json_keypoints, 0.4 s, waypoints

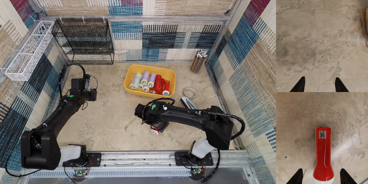R 176 -122 83, 26 -23 -94, -67 -74 0, 56. L 356 277 140, 70 -6 -71, -9 -100 0, 47. Camera -158 -4 892, 56 0 -83, -1 -100 -1
{"right": {"points": [144.9, -94.4, 196.0, 201.1, -94.1, 83.3, 150.0, -150.6, 83.4]}, "left": {"points": [272.1, 284.7, 226.2, 352.7, 243.8, 140.6, 358.7, 310.3, 140.4]}}

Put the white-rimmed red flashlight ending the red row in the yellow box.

{"right": {"points": [151.0, -103.1, 130.1, 206.4, -102.4, 16.9, 155.8, -159.9, 17.7]}, "left": {"points": [272.2, 284.6, 226.5, 352.8, 244.0, 140.8, 358.7, 309.8, 140.7]}}
